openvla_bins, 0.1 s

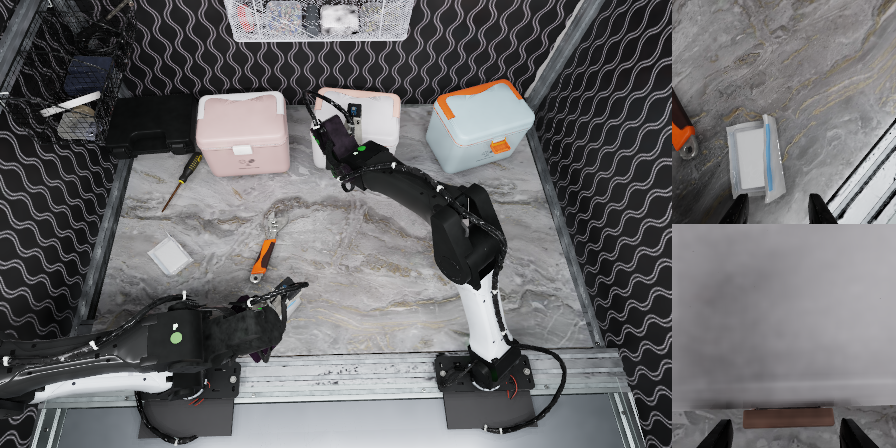R 38 -176 961, 11 -35 93, 99 12 -7, 62. L -116 177 763, 36 -3 93, 67 70 -24, 38. Camera 897, 1 -46 -89

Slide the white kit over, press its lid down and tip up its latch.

128 128 128 127 128 128 167 128 128 128 128 128 128 104
